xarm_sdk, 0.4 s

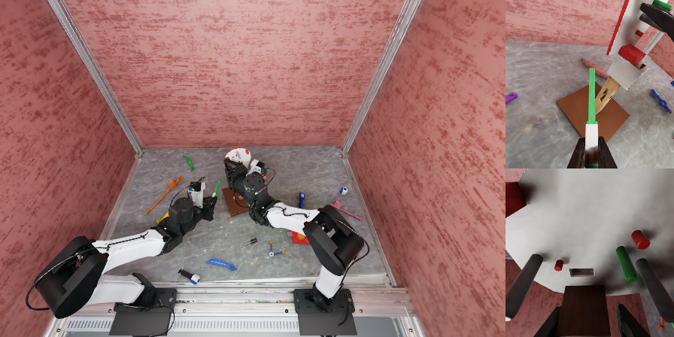R 398 35 269, 81 59 1, 1 1 -100, 44. L 326 95 152, 82 -45 -35, -36 -88 29, 9. Camera -124 -60 889, 64 0 -77, 0 -100 0
right.set_servo_cartesian([398.1, 34.9, 268.7, -89.3, 0.1, -53.8])
right.set_gripper_position(419)
left.set_servo_cartesian([326.5, 95.1, 152.0, 140.4, -62.7, 13.9])
left.set_gripper_position(88)

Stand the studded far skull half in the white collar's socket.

right.set_servo_cartesian([381.7, 22.8, 276.8, -88.5, -0.2, -53.7])
right.set_gripper_position(468)
left.set_servo_cartesian([326.5, 95.0, 152.2, 140.6, -62.7, 13.7])
left.set_gripper_position(0)
